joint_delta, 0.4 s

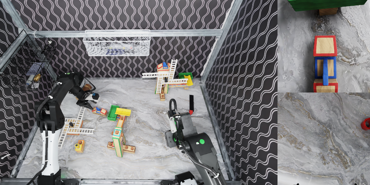R joints 16 48 58 -68 0 0, 197 -255 212, 49 13 -86, 25 -97 0, 57. L joints 3 141 130 -86 30 105, 446 198 85, -13 -48 -87, -97 26 0, 46. Camera -101 -108 914, 62 1 -79, 1 -100 -1

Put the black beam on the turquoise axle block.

R500500500500500500501 L490491449556502488499
